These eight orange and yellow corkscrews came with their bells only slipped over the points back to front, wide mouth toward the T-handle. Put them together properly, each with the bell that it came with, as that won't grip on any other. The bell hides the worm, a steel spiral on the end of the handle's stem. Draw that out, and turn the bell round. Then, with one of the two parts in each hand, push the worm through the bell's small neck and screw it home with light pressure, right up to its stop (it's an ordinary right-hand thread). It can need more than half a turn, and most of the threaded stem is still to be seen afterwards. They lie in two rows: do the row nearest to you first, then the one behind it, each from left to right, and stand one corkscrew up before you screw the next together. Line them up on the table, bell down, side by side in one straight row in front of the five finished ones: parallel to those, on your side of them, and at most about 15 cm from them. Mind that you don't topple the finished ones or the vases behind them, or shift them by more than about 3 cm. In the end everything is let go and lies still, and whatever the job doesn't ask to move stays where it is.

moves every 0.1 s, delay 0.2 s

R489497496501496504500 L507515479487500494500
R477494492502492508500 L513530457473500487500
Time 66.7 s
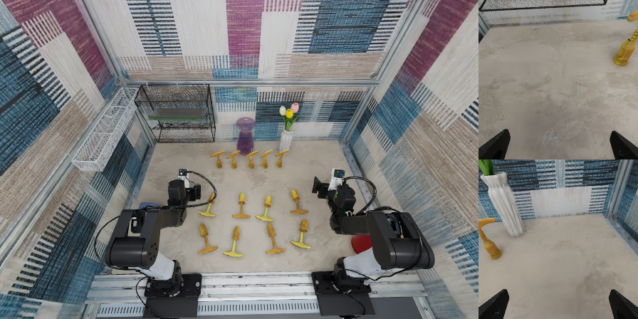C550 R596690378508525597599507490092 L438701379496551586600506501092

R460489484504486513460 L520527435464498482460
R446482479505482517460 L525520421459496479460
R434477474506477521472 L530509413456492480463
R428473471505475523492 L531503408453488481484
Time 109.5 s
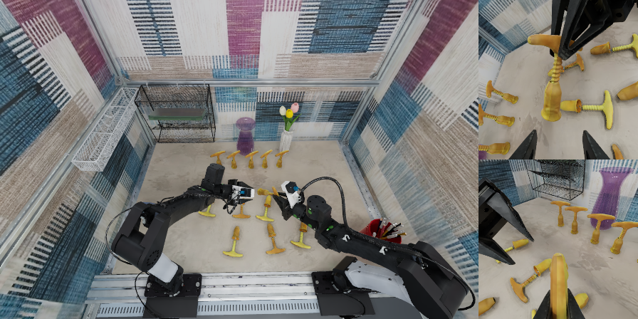C550 R536677355440533573579510561012 L511685351586549514496535406038

R570550516439534469490 L473523463446461523500
R567547514441533471490 L472520464448456526500
R559545523449528475490 L471518464454453528500
R552541531457524479490 L470518465458450531500
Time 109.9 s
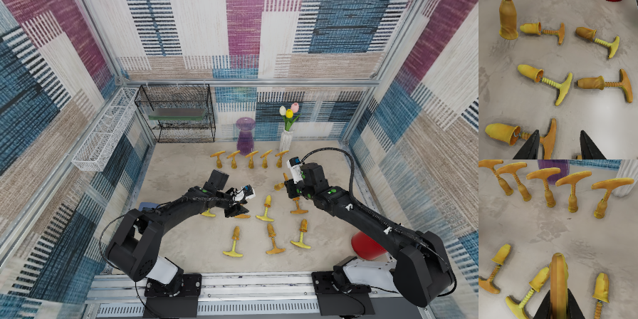C550 R551681371475576560596512525012 L506693340569572507525485404037

R541538538470516485490 L470517466466450532500
R530534540480510490490 L470515468472450533500
R521530527487506494490 L472515471479453533500
R514526519491503495490 L473515473484455533500
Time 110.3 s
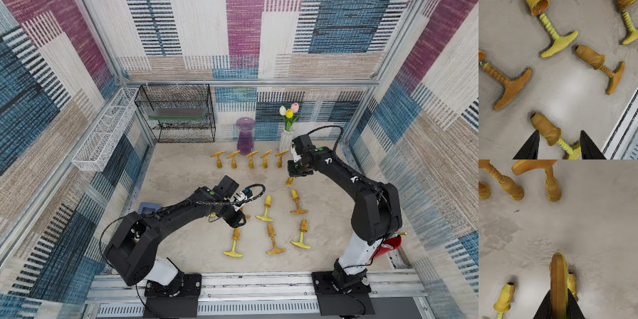C550 R562690389496592538600504503012 L500698329542591500568468434037

R511525504492501496490 L475515477490460530500
R510524496493501496490 L477513479495465528500
R511523492493501496490 L480509484498473523500
R511524490493501496490 L484506487501479520500
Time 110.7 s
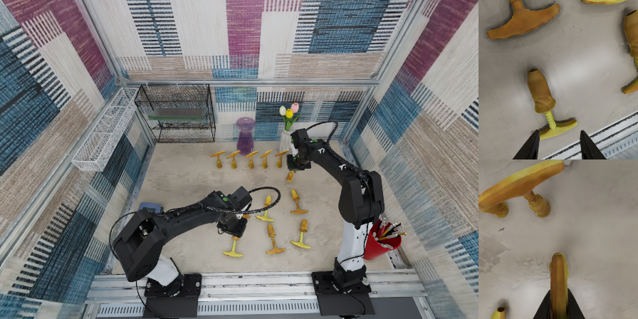C550 R563694396497593536600503500012 L496704319515599496593484468037

R512524489492501496490 L488502493502486514500
R512523489492501496490 L491499497502492510500
R511521490492501496490 L492496501502496507500
R511521490492501496490 L493496502502498506500
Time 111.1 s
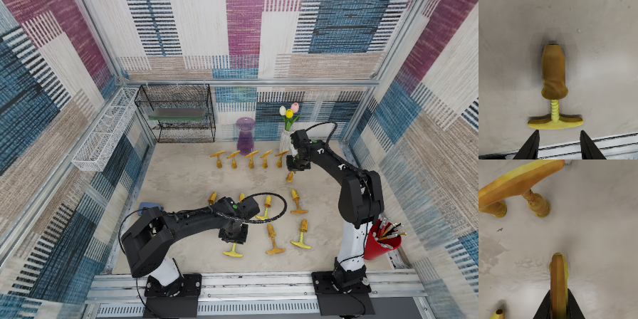C550 R563695396497593537600503500012 L494707315503600497599496483037

R511521490492501496490 L493496501502499505500
R511520490492501496490 L493496501502500505500
R511517490493500496490 L493496501501501505500
R509512491494500497490 L495496501501501504500
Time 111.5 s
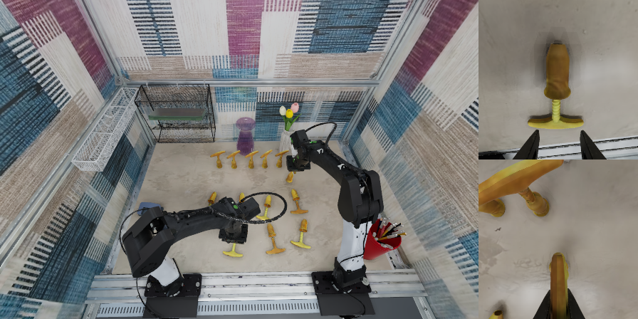C550 R564697396498594535600502500012 L493707316502600497599498486037

R505507492496500498490 L496498501
R505507492496500498490 L497500500
R505507492496500498490 L498500499
R505507492496500498490
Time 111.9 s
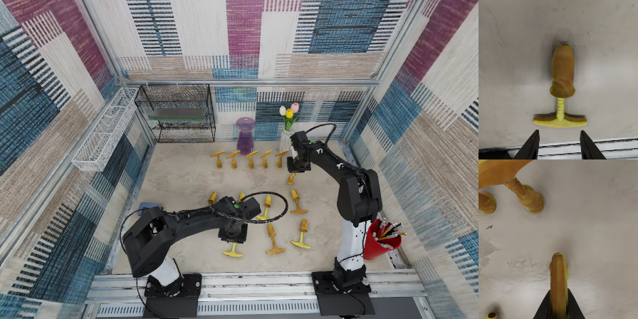C550 R564698396499594533600501499012 L492706316499600499599501485037

R505507492496500498490
R505507492496499498490
R505507492496500498490
R505507492496500498527 L508518503502501496500
R505507493496500498527 L515536505503502493500
R504505494497500498521 L510545501502502495500
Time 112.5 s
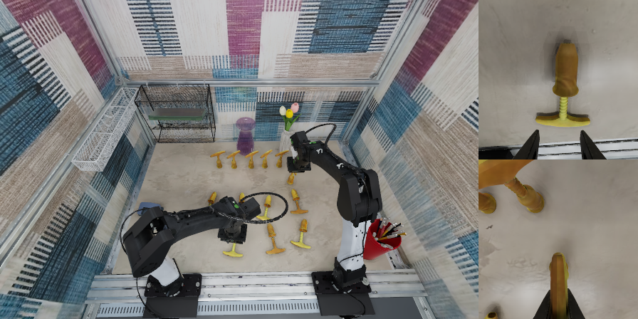C550 R564698395499594533600501499017 L492706316498600499599501485037

R499498502 L503543497500502498500
R496494505503499501500 L502529498500502498500
R495494506503499501500 L500520498500501498500
R495494506503499501500 L500513498500501498464
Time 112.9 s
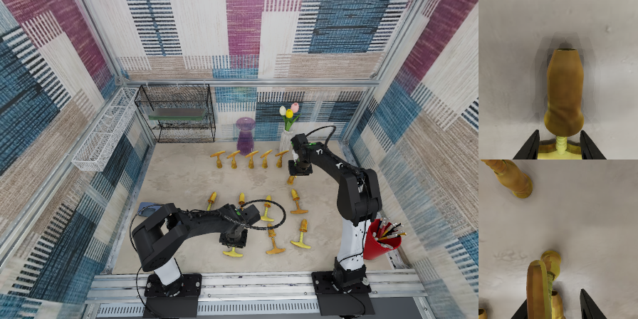C550 R567701392502596527600498499038 L492719315498600499599502484037

R496494505503499501500 L499509497500501499464
R497494506503500501500 L496509496499501500485
R497494505503500501500 L495507495498501500492
R498495504 L495506495498501500492
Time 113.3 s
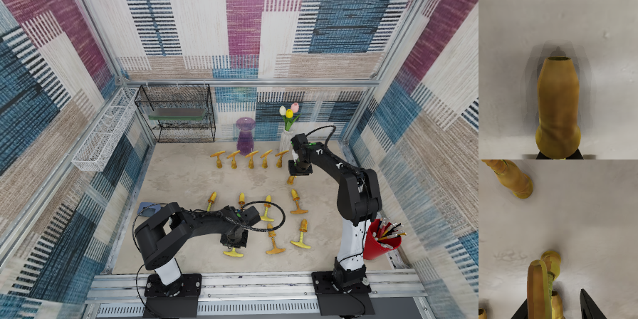C550 R567701392502596528600498499038 L493720316500600500599500484010

R499495503 L495507495498501501491
R499496502 L495506495
R499496501 L495506495
R500497501 L495507495
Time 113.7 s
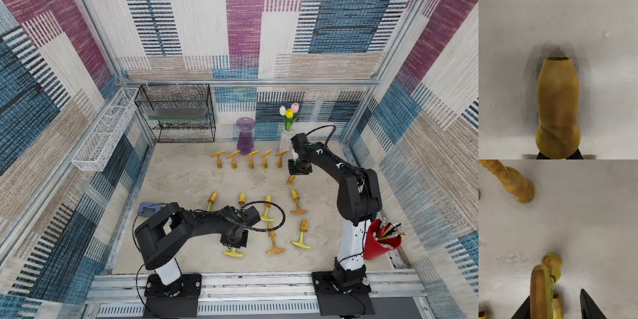C550 R566701393501596529600499499038 L493720316500600500599500483010

R500498500 L495506495
L495506495
L495506495
L495506495
L495506495
L495506495
L495506495
L495506495
L495506495
R502488491497500500500 L493504488498499501491
R503477483495500499500 L491501482498497502491
R502462482498500500500 L490497471497497502491
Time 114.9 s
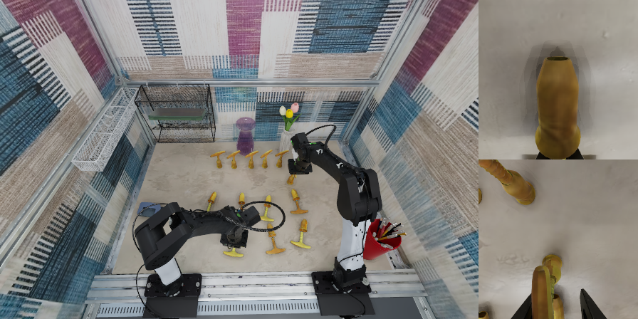C550 R566700393501596529600499499038 L494720316500600500599500483010

R500453482502501501500 L490492464497497502491
R485451479515500510500 L486485462496498504491
R470453476527500519500 L484479464496498505491
R453454466539495531500 L490468480498496501491
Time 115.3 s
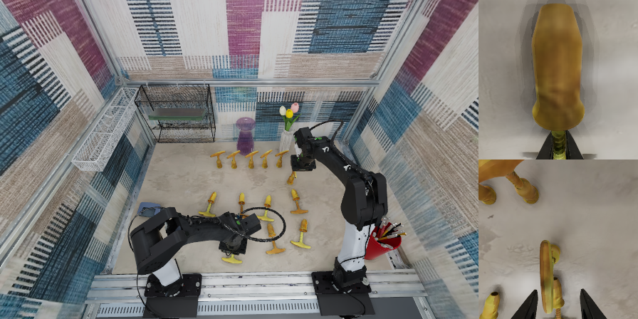C550 R567686390500594535600501498038 L492719307498600499598502481010

R441449468549492541500 L496459492500494498491
R436443465556486550506 L511452516504487489491
R434435462561482555506 L524449533508482482491
R439441458557479554500 L527454550510475477491
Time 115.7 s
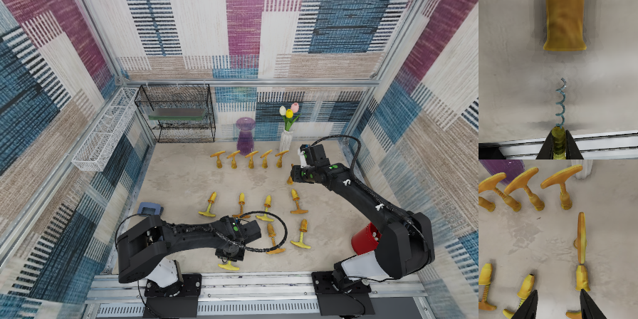C550 R555676372472569567595528511041 L492708303500600500599500483010

R443447449554476553500 L527460560511470474491
R452477451538478541500 L529459570512466469491
R460501453525480531500 L535454579515464464491
R473500464518484522500 L539447586517463460491
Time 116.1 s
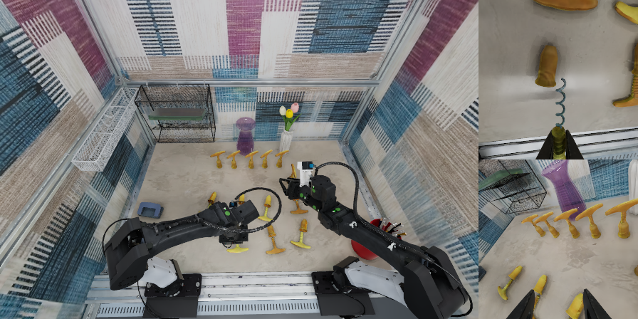C550 R541671363444525579577550539043 L498698320519597513598480510010

R484493479512490515500 L541441589519463458491
R493473493512495512500 L538441587519465458491
R495475496510497509500 L535444586518466459491
R496489495505497505500 L533450575516471464491
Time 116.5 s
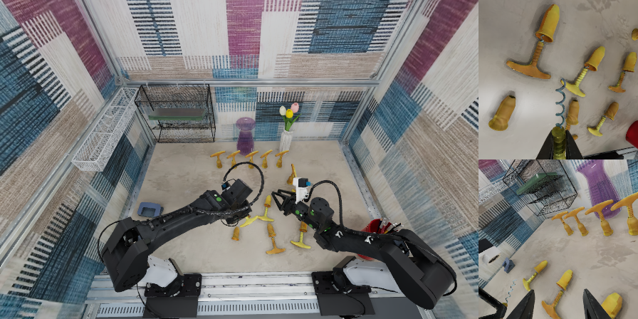C550 R535676355433510574565555551043 L505688340538586534580451535010

R497497495502497503500 L532452566516475467491
R497501495500497502500 L532458548514483473491
R497504495 L531464534512489477491
R498506496 L527470519509495483491
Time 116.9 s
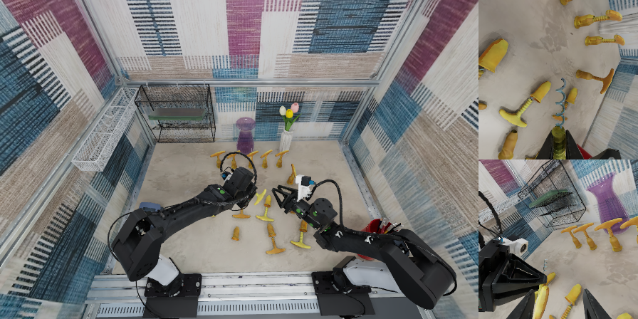C550 R534670355432500573561555557043 L515680361548568556549427547010

R499506498 L524473509507498488491
R500504500 L519474505506500490491
R500502500 L513476507506499492491
L508479509505499493491
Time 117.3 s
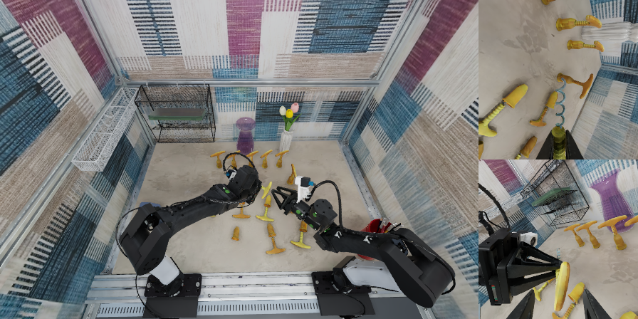C550 R533671354431501572560556557043 L521678363551562559542422546010

L507481508505499493491
L507481508505499493491
L507482508505499494491
L506484507504499495491
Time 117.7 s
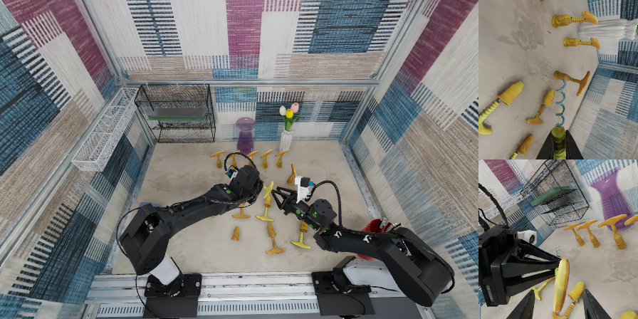C550 R533671354431501572560556557043 L521677363552561560541421546010

L504487505503499496491
L502493503502499498491
hold
hold
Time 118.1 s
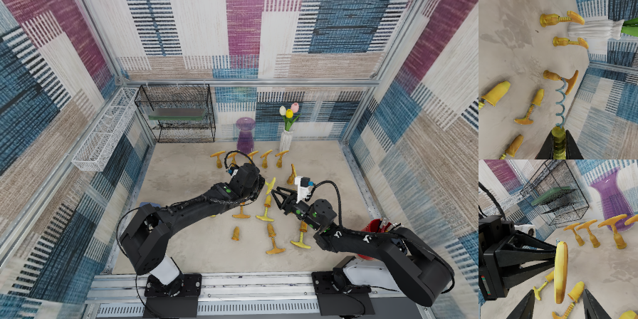C550 R533671354431501572560556557043 L523673365554556562536417543010

hold
hold
hold
hold
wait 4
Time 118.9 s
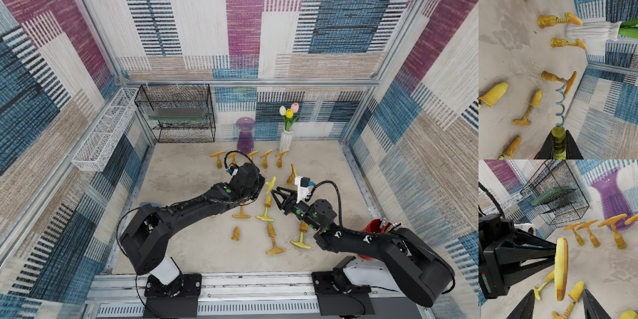C550 R533671354430502572560556557043 L523672365554556563536417543010

hold
L502501496500501500491
L506501493500503500491
L511501488500504500491
L513501485500505500491
L513501485500505500491
L510501487500504500491
R500500500500500500460 L505501493
